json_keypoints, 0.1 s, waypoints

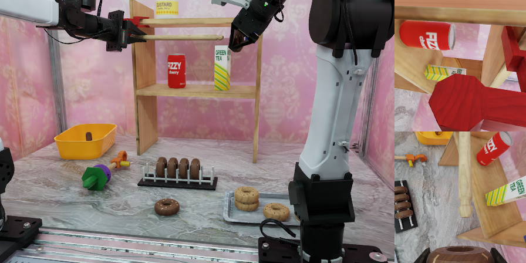R 328 -149 371, 56 54 -63, 83 -30 48, 55. L 425 122 378, 76 -63 -16, 16 -7 99, 13. Camera -508 -185 358, 96 15 -25, 16 -99 0
{"right": {"points": [261.2, -213.1, 447.0, 297.0, -137.6, 353.0, 359.1, -159.9, 388.8]}, "left": {"points": [334.6, 197.5, 397.2, 428.0, 120.5, 393.9, 422.8, 122.7, 361.1]}}

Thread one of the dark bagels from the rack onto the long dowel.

{"right": {"points": [258.8, -212.8, 453.0, 301.6, -138.0, 363.8, 353.0, -156.8, 394.8]}, "left": {"points": [335.3, 197.6, 397.2, 427.7, 121.1, 387.1, 424.5, 122.4, 367.4]}}
